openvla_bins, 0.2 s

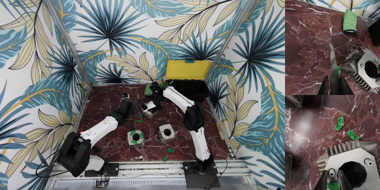R 72 122 888, -31 71 63, -46 -69 56, 19. L -80 86 856, 18 -18 97, 96 -18 -22, 17. Camera 880, 1 -62 -78

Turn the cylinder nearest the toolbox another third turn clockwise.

128 128 128 128 128 128 47 128 128 128 128 128 128 0
